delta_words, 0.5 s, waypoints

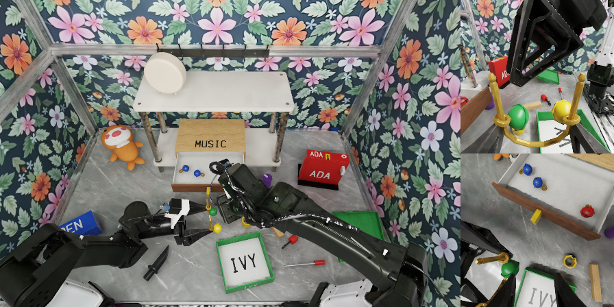R -6 651 373, -39 77 50, 85 10 52, 41. L -61 691 340, 99 -1 15, 15 2 -99, 68. Camera 883, 1 76 65, 100 -1 0

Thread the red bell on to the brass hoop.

R right 29 down 26 away 72 tipnear 10 cw 42 tipright 6 open 1 L right 55 down 2 away 5 tipnear 2 ccw 22 tipright 1 close 11
